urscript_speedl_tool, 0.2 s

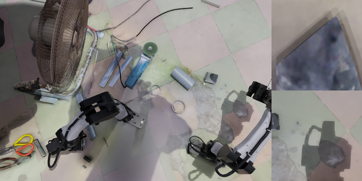R 522 938 272, 20 87 46, 91 0 -41, 92. L -295 1244 95, 2 100 1, -8 -1 100, 54. Camera 1258, 0 96 29, 100 0 0

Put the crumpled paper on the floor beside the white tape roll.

speedl(in_tool([0.000, 0.000, 0.000, 0.00, 0.00, 0.00]), a=5) # right
rq_move(0) # right
speedl(in_tool([0.008, -0.001, -0.033, 0.00, 0.04, 0.00]), a=5) # left
rq_move(117) # left
